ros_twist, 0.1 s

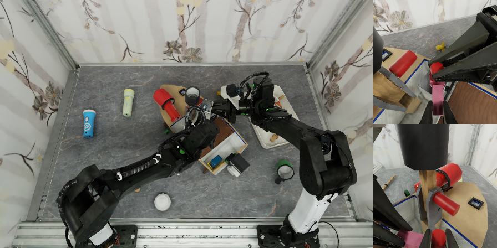R 414 -51 167, 10 98 -18, 99 -10 0, 17. L 366 -29 156, 80 -30 -52, -36 -93 -2, 14. Camera 2 36 858, 45 0 -89, 0 -100 0

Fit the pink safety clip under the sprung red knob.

right_twist: {linear: {x: 0.000, y: 0.000, z: 0.000}, angular: {x: 0.00, y: 0.00, z: 0.00}}
right_gripper: {position: 0.000}
left_twist: {linear: {x: 0.006, y: 0.006, z: -0.002}, angular: {x: 0.03, y: -0.01, z: 0.02}}
left_gripper: {position: 0.000}
